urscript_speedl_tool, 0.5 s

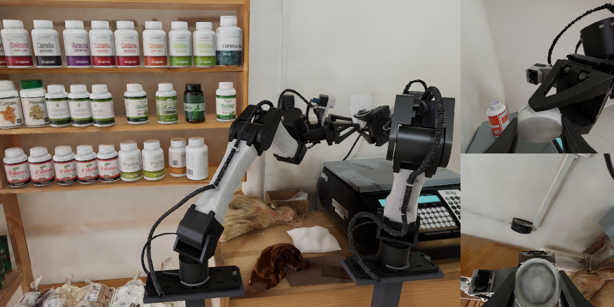R 391 214 984, -44 8 89, 33 94 8, 44. L 377 220 989, 94 -28 -19, -15 14 -98, 45. Camera 604, 0 30 95, 100 0 0

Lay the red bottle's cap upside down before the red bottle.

speedl(in_tool([0.001, 0.000, 0.000, -0.01, 0.00, -0.01]), a=5) # right
rq_move(255) # right
speedl(in_tool([0.001, -0.001, 0.000, 0.00, 0.01, 0.02]), a=5) # left
rq_move(55) # left
